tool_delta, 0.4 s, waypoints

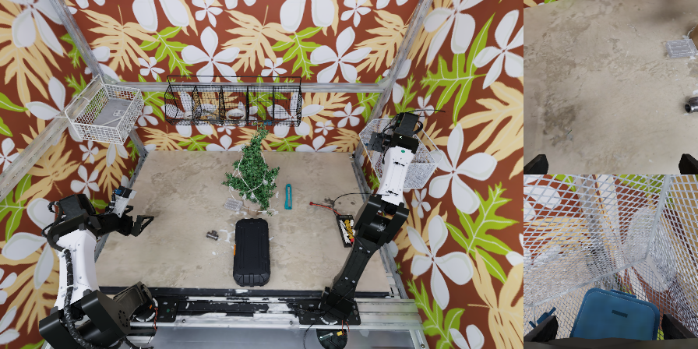R 478 618 662, 29 66 69, 92 2 -40, 84. L -424 693 405, 35 65 68, 90 -2 -44, 89. Camera 890, 0 77 64, 100 0 0

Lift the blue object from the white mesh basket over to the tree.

R487503507500496501492 L501500499500500500501
